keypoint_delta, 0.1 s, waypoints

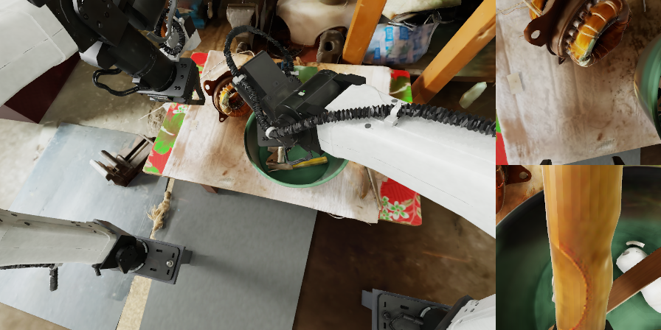R 28 445 259, -2 88 47, 100 2 1, 21. L -150 371 296, 24 95 19, 93 -18 -31, 37. Camera 877, -10 92 37, 99 10 0

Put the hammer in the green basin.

R498527504527501498487499497 L499505501504500491496503493
